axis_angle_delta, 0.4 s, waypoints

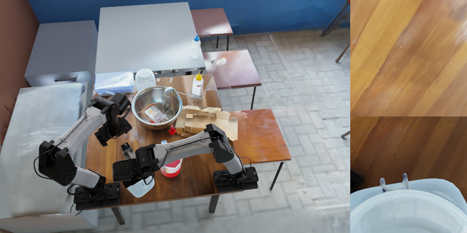R 20 125 160, 36 24 -90, 46 -89 -5, 94. L 183 205 168, 8 5 -100, 52 -85 -1, 94. Camera -376 18 1111, 56 -7 -83, -12 -99 0

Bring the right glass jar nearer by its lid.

right position: 1.6 -0.9 -4.5; rotation: -0.17 -0.68 -0.71 9.3; gripper: 8.3
left position: 0.0 0.0 0.0; rotation: 0.56 0.83 0.02 0.1; gripper: 9.5
